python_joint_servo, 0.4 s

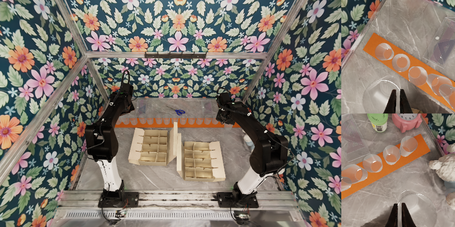R joints 12 98 86 -56 25 34, 399 -299 176, 39 -35 -85, -48 -87 13, 6. L joints -4 112 103 -58 -21 -30, 463 338 178, 38 35 -86, 53 -84 -11, 6. Camera -125 41 883, 63 0 -78, 0 -100 0
right.servo_j([0.211, 1.719, 1.494, -0.983, 0.435, 0.592])
right.gripper.move(0.006)
left.servo_j([-0.065, 1.952, 1.792, -1.013, -0.362, -0.530])
left.gripper.move(0.006)

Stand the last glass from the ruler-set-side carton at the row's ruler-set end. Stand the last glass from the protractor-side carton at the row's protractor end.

right.servo_j([-0.036, 2.055, 1.904, -1.048, 0.416, 0.589])
right.gripper.move(0.001)
left.servo_j([0.153, 2.291, 2.241, -1.133, -0.401, -0.577])
left.gripper.move(0.001)
